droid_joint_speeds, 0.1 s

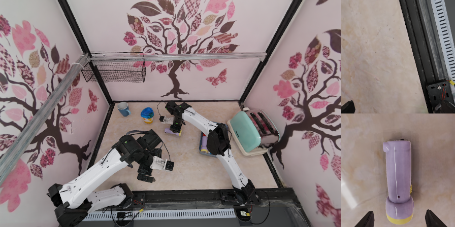R joints 40 142 135 -72 1 -34, 410 23 85, 17 11 -98, 94 -31 13, 58. L joints -49 63 70 -83 14 56, 95 132 219, -4 -33 -94, -96 28 -6, 93. Camera -125 66 879, 64 -1 -76, -2 -100 0

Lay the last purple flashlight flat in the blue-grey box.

[0.00, -0.01, -0.01, -0.01, 0.00, 0.00, 0.38, 0.00, 0.00, 0.00, 0.00, 0.00, 0.00, 0.00]
